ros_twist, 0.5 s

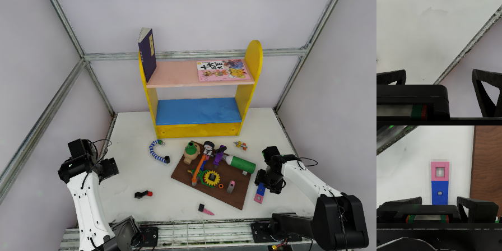R 181 -298 51, 0 -1 -100, 50 86 0, 61. L 198 413 217, 35 20 -92, -46 89 2, 87. Camera -118 62 877, 65 -1 -76, -3 -100 -2

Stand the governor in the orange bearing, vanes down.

right_twist: {linear: {x: 0.000, y: 0.001, z: -0.029}, angular: {x: 0.01, y: -0.01, z: -0.02}}
right_gripper: {position: 0.062}
left_twist: {linear: {x: 0.000, y: -0.001, z: 0.000}, angular: {x: 0.00, y: 0.00, z: 0.00}}
left_gripper: {position: 0.086}
